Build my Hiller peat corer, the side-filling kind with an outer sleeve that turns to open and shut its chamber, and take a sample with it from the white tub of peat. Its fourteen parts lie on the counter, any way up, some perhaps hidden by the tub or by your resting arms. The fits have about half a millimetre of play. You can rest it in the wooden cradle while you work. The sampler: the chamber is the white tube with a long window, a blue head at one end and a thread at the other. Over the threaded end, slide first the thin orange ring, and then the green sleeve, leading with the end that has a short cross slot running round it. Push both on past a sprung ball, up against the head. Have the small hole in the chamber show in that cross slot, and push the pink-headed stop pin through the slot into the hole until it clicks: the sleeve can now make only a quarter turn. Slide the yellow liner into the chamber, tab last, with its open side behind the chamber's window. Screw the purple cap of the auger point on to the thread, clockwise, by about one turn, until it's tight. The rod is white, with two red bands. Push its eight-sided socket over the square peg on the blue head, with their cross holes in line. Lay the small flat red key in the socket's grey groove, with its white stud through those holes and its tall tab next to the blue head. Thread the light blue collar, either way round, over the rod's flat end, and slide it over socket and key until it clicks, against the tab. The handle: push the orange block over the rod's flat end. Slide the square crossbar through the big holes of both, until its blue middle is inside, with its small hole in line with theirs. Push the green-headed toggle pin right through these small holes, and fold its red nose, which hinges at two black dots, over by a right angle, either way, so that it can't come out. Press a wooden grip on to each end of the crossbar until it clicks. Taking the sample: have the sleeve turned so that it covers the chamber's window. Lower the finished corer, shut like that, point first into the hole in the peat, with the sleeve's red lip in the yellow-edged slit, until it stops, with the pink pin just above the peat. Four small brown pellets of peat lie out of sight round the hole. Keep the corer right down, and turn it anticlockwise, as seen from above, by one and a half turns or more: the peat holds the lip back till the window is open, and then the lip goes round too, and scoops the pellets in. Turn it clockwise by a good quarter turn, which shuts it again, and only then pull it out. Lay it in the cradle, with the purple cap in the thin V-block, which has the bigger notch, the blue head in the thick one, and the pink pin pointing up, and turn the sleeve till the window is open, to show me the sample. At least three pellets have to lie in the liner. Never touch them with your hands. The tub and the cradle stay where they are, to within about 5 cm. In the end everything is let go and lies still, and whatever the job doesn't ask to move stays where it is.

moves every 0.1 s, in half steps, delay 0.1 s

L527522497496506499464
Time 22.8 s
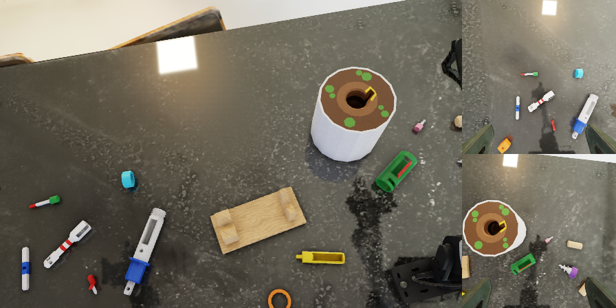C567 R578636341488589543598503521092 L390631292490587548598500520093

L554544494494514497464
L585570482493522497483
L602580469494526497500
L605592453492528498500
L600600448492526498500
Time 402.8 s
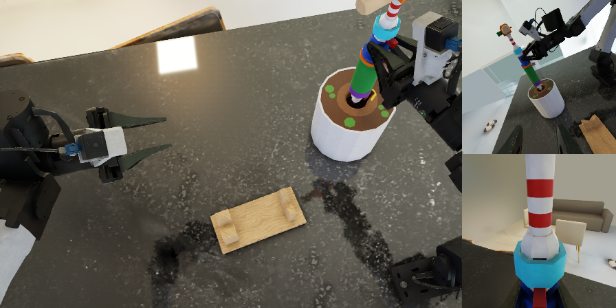C567 R542631354447503585585503553030 L465626313597510521514545412036

R500526500
R500524500
R500524502
R500520502
R500516502
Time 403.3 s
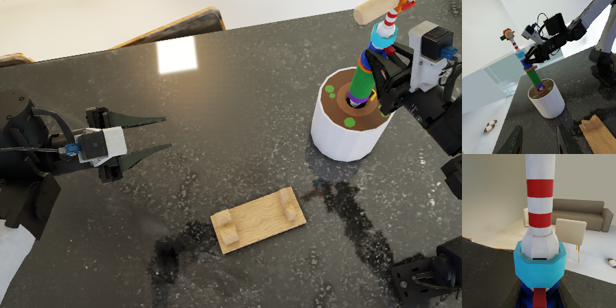C567 R542635353447503585585503553030 L465626313597510521514545412036

R500512502
R500510502
R500510502
R500510502
R500508502
R499506504
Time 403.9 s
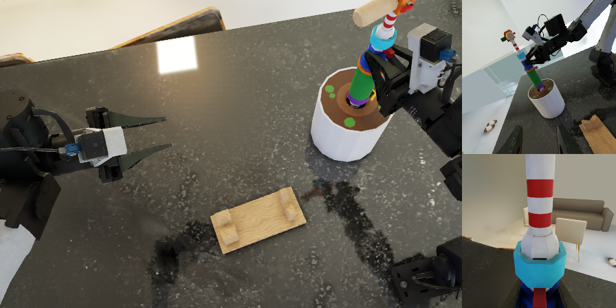C567 R542636353447503585585503553030 L465626313597510521514545412036

R500504502
hold
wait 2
R500506500
R500512500
R500516502
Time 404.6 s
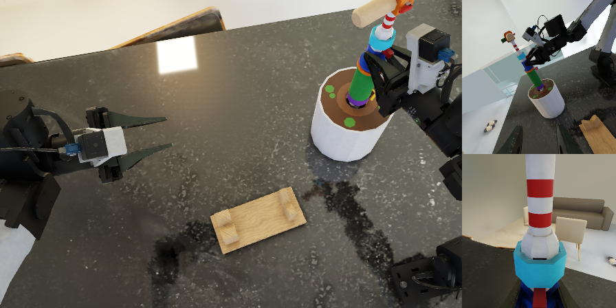C567 R542637353447504585585503553030 L465626313597510521514545412036

R500520502
R500520502
R500518500
R500516500
R500518500
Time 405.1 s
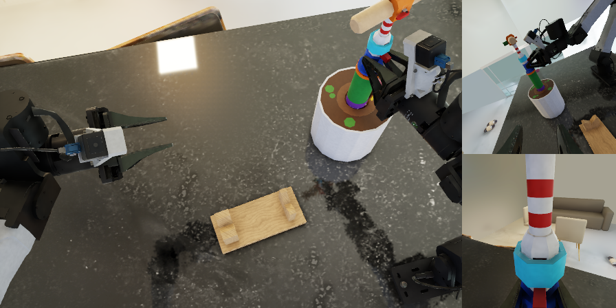C567 R542640353447503585585503553030 L465626313597510521514545412036

R500522502
R498526502
R498528502
R496530501
R496536501494498497490
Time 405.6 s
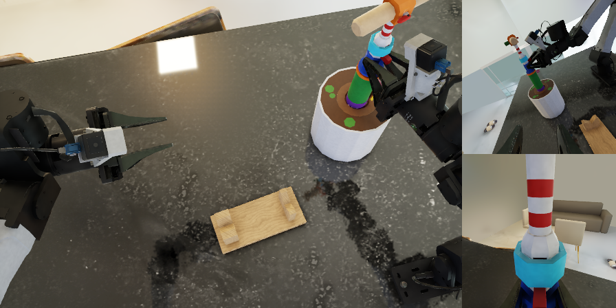C567 R542641353448501585585503552030 L465626313597510521514545412036

R495542503493498497490
R495546503493498497490
R500500500500500500490
R500500500500500500490
hold
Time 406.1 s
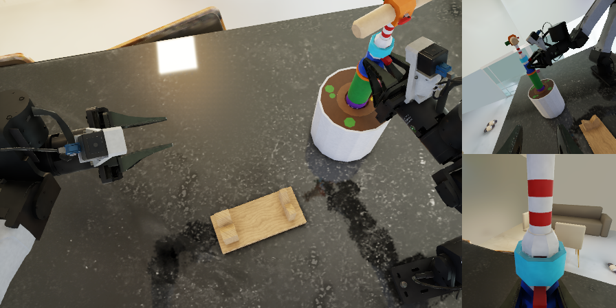C567 R542641353448498585585502552030 L465626313597510521514545412036

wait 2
R500486500
R500474500
R500472500
R500472500
R500472498
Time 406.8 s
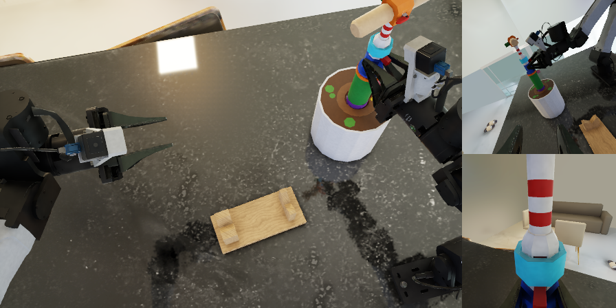C567 R542641354448500585585503552030 L465626313597510521514545412036

R500472498
R500472498
R500472498
R500472498
R500472498
R500472498506500503490
R500478498
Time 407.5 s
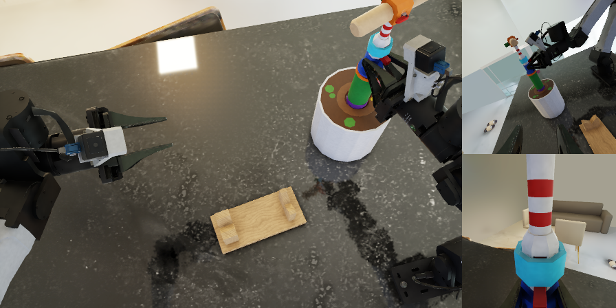C567 R542641354448501585585503552030 L465626313597510521514545412036

R500484498504500501490
R498490498
R498496500
R498502500502498498490
R496510499
R496514501
R496522501
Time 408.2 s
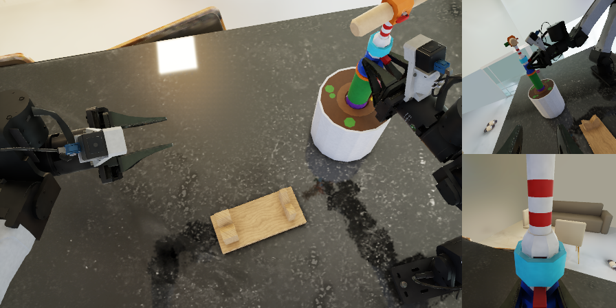C567 R542641354448500585585503552030 L465626313597510521514545412036

R496532501
R500500500500500500490
R500500500500500500490
hold
R500494500
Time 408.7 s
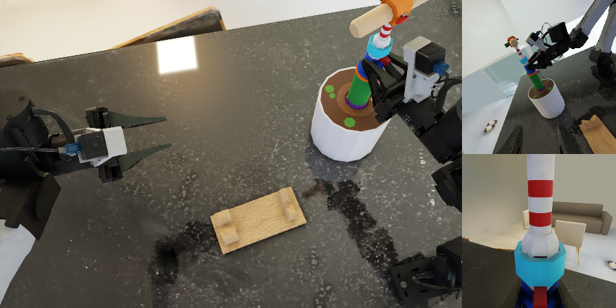C567 R542642354448499585585502552030 L465626313597510521514545412036

R500494500
R500482500
R500470500
R500470500
R500470498
R501472496506500503490
R501472496506500503490
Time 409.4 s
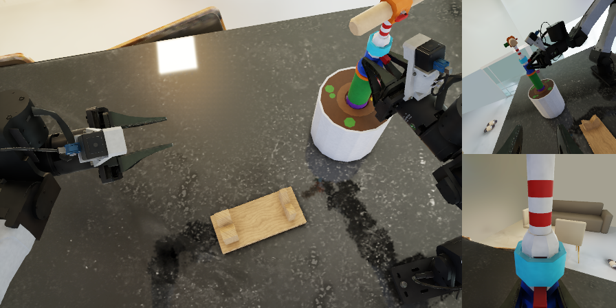C567 R542641354448501585585503552030 L465626313597510521514545412036

R501476496506500503490
R500484500
R498496502
hold
hold
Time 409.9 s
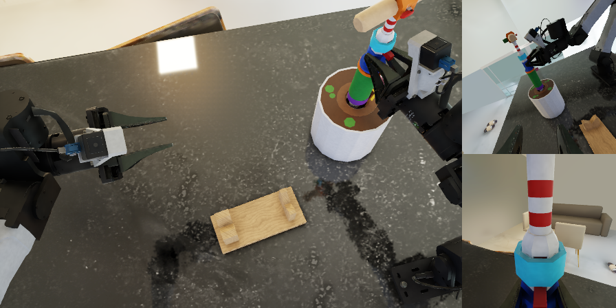C567 R542638353448498585585502552030 L465626313597510521514545412036

R498504502
R496508501498500498490
R495518503
R495526503
R497534504
R498546502494500497490
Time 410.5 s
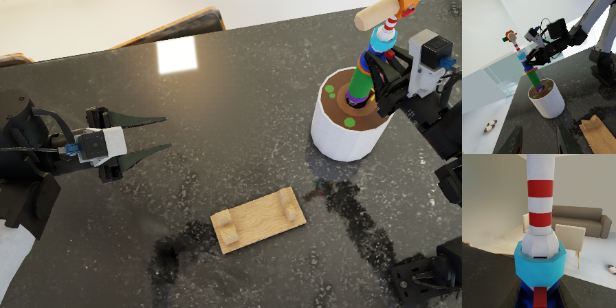C567 R542636354448496585585502552030 L465626313597510521514545412036

R498558502491500494490
R498568502491500494490
R498574502489500494490
R498578500487500493490
R498578500487500493490
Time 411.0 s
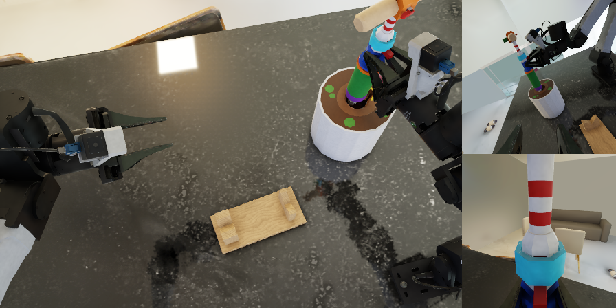C567 R542637354448493585585502553030 L465626313597510521514545412036

R498576498489500494490
R498578498487500493490
R498586500485500491490
R500594500483500491490
R498600500480500490490
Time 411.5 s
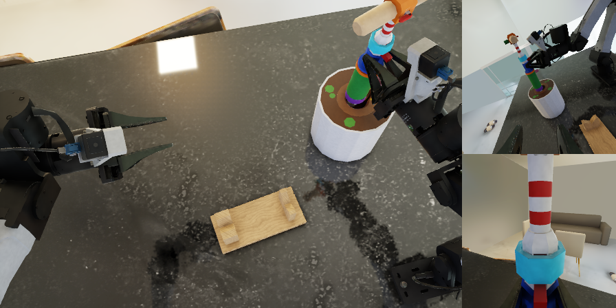C567 R542638354448489585585501553030 L465626313597510521514545412036

R498608500478500488490
R498616500476500487490
R498622502474500487490
R498630502472500484490
R498636500471500484490
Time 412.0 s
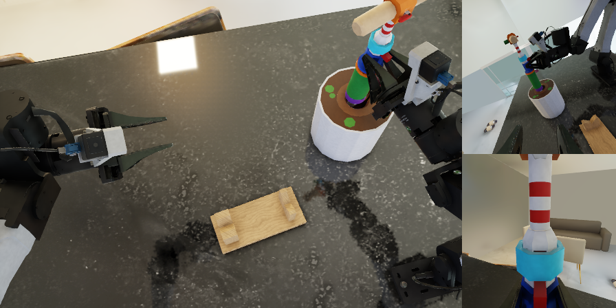C567 R542638354448483584585501553030 L465626313597510521514545412036

R498644500467500483490
R498644500463500481490
R498644500461500480490
R498648500461500480490
R496648499461500480490
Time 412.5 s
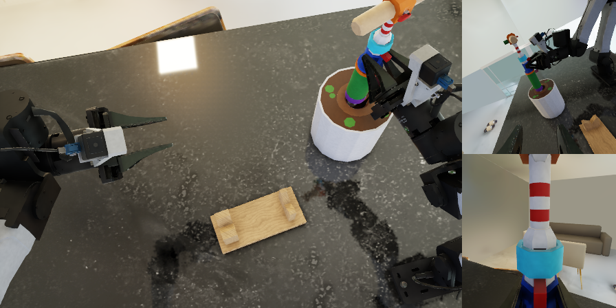C567 R542638354448479583585501553030 L465626313597510521514545412036

R498644498461500480490
R498648498461502480490
R498650498461502480490
R500648498461502478490
R500648498459502478490
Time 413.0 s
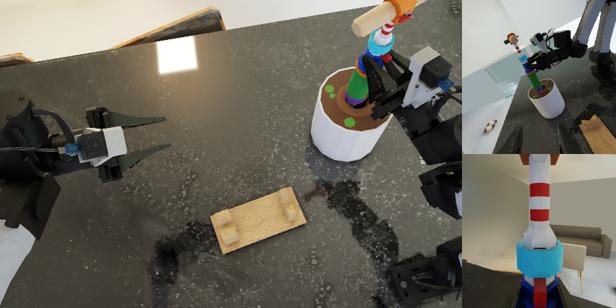C567 R542638354448477582585500553030 L465626313597510521514545412036

R500648498459502478490
R500648498459502478490
R500648498459502478490
R500648498459502478490
R500648498459502478490
R500648498459502478490
R500648498459502478490
R500648498459502478490
R500648498459502478490
R500648498459502478490
R500500500500500500490
hold
R497514504
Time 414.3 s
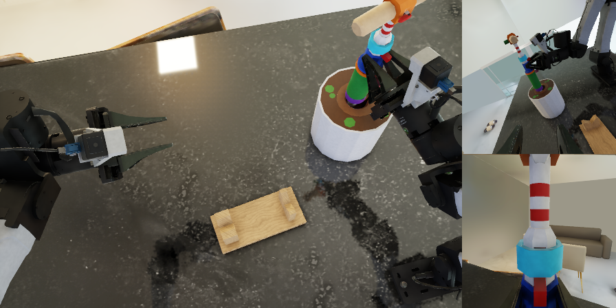C567 R542638354448477582585500553030 L465626313597510521514545412036

R495514503
R495502503
R495490503
R498490502
R499492496
R499496494
